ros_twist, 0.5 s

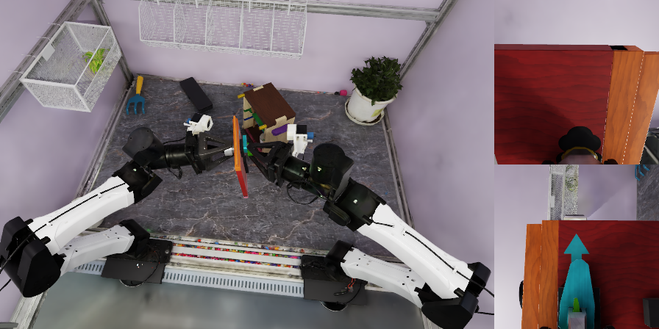R 181 -25 358, 45 88 -13, 2 -16 -99, 29. L 187 37 349, 16 -98 13, -2 13 99, 28. Camera -160 -30 888, 50 3 -87, 10 -100 2

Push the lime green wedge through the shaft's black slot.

right_twist: {linear: {x: 0.000, y: 0.000, z: -0.002}, angular: {x: -0.02, y: 0.00, z: 0.02}}
right_gripper: {position: 0.030}
left_twist: {linear: {x: -0.002, y: -0.001, z: -0.001}, angular: {x: 0.00, y: 0.00, z: 0.00}}
left_gripper: {position: 0.000}
